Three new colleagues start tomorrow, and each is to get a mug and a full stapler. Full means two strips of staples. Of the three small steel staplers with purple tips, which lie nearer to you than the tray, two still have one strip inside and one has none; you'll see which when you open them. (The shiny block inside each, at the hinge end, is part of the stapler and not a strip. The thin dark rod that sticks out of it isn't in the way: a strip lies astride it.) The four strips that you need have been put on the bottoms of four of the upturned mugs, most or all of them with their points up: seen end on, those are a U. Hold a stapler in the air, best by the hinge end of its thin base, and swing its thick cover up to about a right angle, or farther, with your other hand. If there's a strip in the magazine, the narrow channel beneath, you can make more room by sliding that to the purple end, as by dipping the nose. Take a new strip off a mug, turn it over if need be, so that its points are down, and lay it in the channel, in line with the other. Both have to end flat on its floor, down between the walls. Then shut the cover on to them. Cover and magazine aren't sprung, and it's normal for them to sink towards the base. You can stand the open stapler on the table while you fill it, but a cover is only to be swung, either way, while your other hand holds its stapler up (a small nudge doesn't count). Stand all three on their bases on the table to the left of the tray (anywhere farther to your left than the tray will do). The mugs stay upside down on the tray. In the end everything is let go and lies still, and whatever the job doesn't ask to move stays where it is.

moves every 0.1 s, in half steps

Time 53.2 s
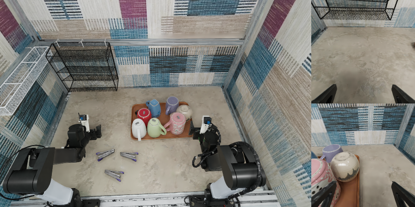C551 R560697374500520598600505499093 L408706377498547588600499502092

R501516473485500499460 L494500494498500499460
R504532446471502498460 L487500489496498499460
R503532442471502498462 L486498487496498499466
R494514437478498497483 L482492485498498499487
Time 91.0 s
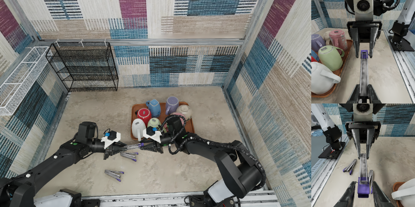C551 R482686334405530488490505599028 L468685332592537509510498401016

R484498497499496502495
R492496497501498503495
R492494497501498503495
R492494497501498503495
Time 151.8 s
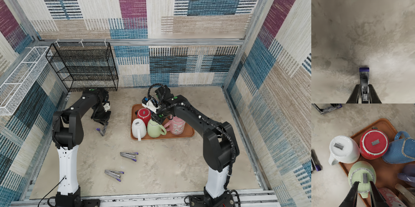C551 R498689375458587528553498585020 L422721386502600494599497487016

hold
hold
hold
hold
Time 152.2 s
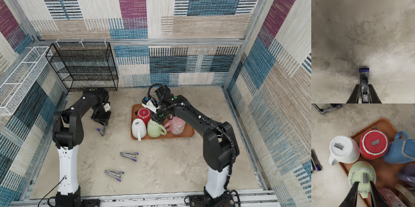C551 R498689375458587528553498585020 L422721386502600494599497487016

hold
L500476500504500499500
L500454500509500499500
L500456500511500499500
L501458503511500499500
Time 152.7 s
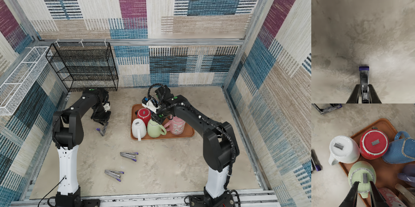C551 R498689375458587528553498585020 L422720386502600493599497487016

L501460503511500499500
L502468501508500501500
L500472500506500500500
L500472500506500500500
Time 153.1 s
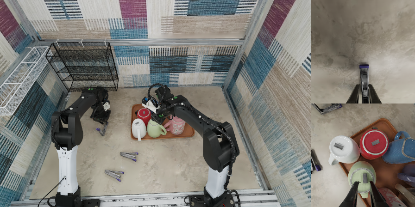C551 R498689375458587528553498585020 L422719386502600495599497487016

L503476499
L501484498
L501496498
L501504498
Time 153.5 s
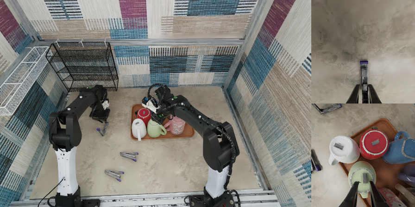C551 R498689375458587528553498585020 L422715386503600498599497487016

L501506498
L501506498
L499506497
L499506497
L500504500
hold
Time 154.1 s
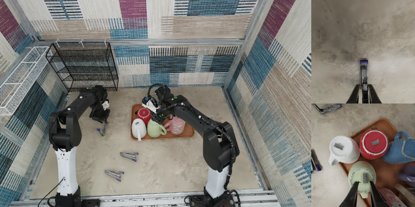C551 R498689375458587528553498585020 L422715386503600497599497487016

hold
R499506502499498497500 L499484502504498499500
R499510504 L499470502509498499500
R496512505 L499462502509498499500
R493516508499494496500 L501464504509500499500
R492518510499494496500 L501472504509500499500
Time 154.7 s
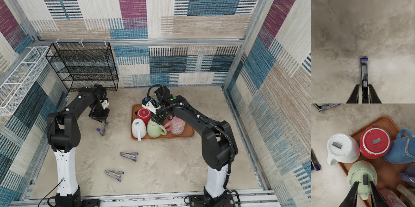C551 R498692376460588526553499585020 L422713386503600499599497487016

R492514512501492496500 L501482504
R492510510501494496500 L501484504
R492506510501494498500 L501486504
R492504510 L501486504
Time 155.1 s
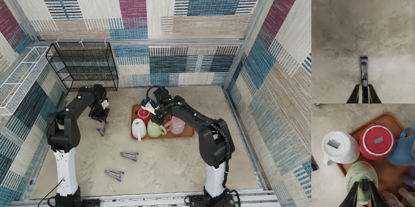C551 R497695376461589524551499586020 L422712386503600500599497487016

R494508506501496498500 L501486504
R496510505499496497500 L501492504
R496508505 L501498503
R496506505
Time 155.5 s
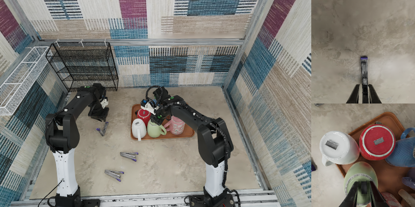C551 R497696377461589524551499586020 L422710386503600502599497486016

R497506501
R497506501
R499506502
R497508501
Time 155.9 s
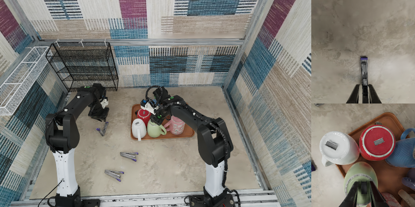C551 R497696377461589524550499586020 L422710386503600502599497486016

R499508502
R501506498
R501506498
R501506496
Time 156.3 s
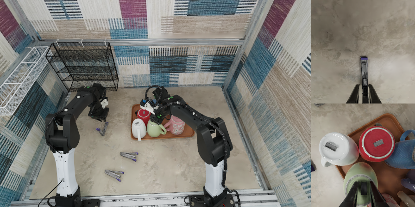C551 R496696378461589524550499587020 L422710386503600502599497486016

R501506496
R504506495
R504506495
R504506495
R504508495
R502510494
R502510494
R503510497
R504510495497500497495
R503510497497500497495
R504510495496500499495
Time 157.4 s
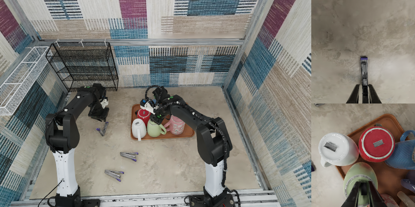C551 R496696378461589524549499587015 L422710386503600502599497486016

R504508495496500499495
R504508495497500497495
R503508497499500497495
R505508498499500497495
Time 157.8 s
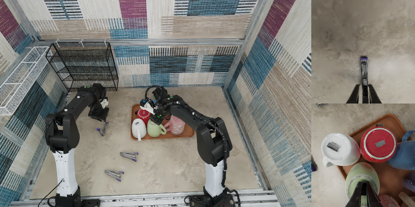C551 R496696377460589523549500587008 L422710386503600502599497486016

R506508500499502496495
R506508502499502496495
R508508503499502496495
R506508502499502496495
R506508502499502496508
R506508500
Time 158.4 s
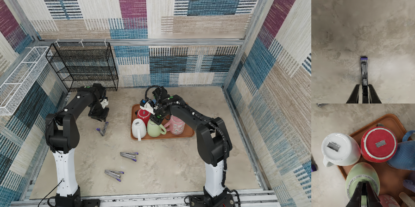C551 R496696377460589522549500587007 L422710386503600502599497486016

R504508499
R504508499
R506508500
R506508500
R506506500
R504508499
R504508499
R506508500
R506508500
R504508499
R504508499
R506492500503502499500
R509476499506502502500
R510462497509504503500
R512446496511504506500
R493446485515514505500
R472444478518522504500
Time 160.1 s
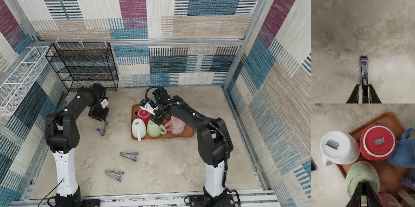C551 R496696376462589525551498586007 L422710386503600502599497486016

R448446461516528508500
R432448453515532512500
R428450452513536517500
R448452472511530517500
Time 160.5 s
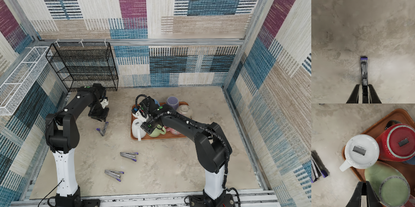C551 R486698364469591528558495581008 L422710386503600502599497486016

R449442482516532522500
R444438485517534525500
R434442475517536525500
R436438478516528527500
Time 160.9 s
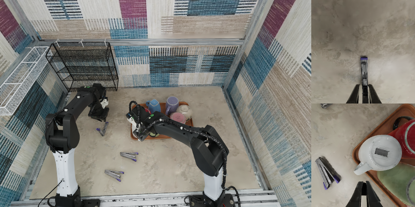C551 R479699357473591532567494574008 L422710386503600502599497486016

R435446480516530527500
R437454480514534526500
R431464474512536525500
R436468478510528525500
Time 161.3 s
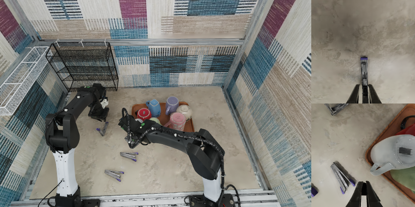C551 R472699350474589537573493568008 L422710386503600502599497486016

R435472480509530524500
R431468485510532527500
R421468479512534527500
R426460481512528527500
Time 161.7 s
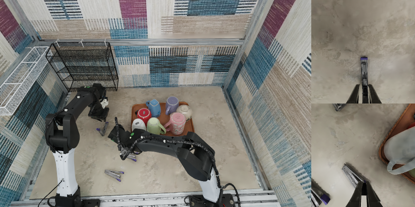C551 R464705341478589539580493560008 L422710386503600502599497486016

R426462481509528529500
R427464483509532529500
R420472474507532528500
R432472476507526523500
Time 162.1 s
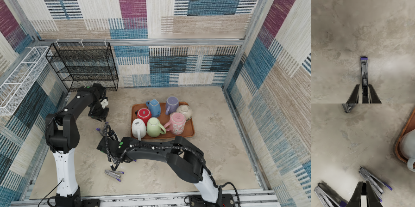C551 R454709335479588542586496552008 L422710386503600502599497486016

R441486480503526522500
R444496489502526520500
R449494495504524520500
R457504502503520516500
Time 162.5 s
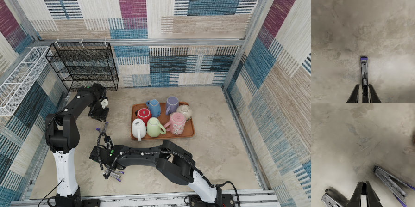C551 R449717330483589542589496545008 L422710386503600502599497486016

R465508509502516513500
R468494519504514514500
R472484520504512514500
R474476519506510515500
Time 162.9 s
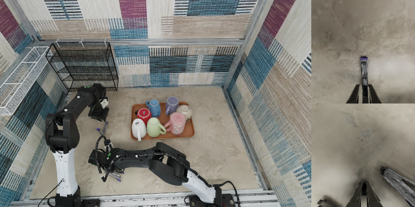C551 R447723330486590542591495541008 L422710386503600502599497486016

R476486519504510512500
R479492518502510511500
R482498515503508510500
R485504512501508509500
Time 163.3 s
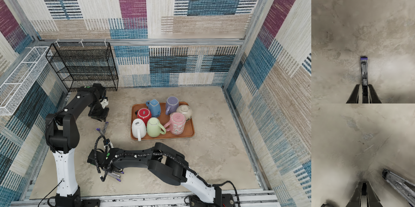C551 R446723330486589543592496540008 L422710386503600502599497486016

R487510513500508506500
R487510513500508506500
R490510509500506506500
R494510506498506506517
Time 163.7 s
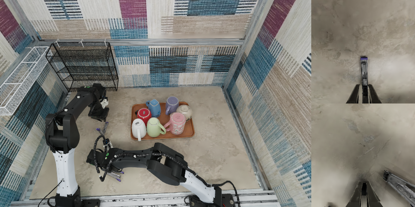C551 R445723331486589544592496539010 L422710386503600502599497486016

R494510506498504506517
R494510506498504506511
R493510502495504507500
R491510501495504507500
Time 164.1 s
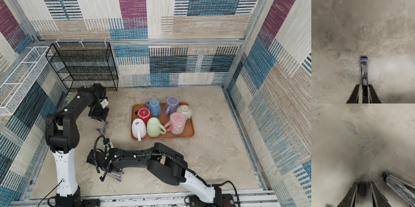C551 R445723332486588545592495538023 L422710386503600502599497486016

R491510501495502507500
R492510499496502505500
R491510501496502505500
R492484497497500509500
R495458496498498512500
R496432494500496517500
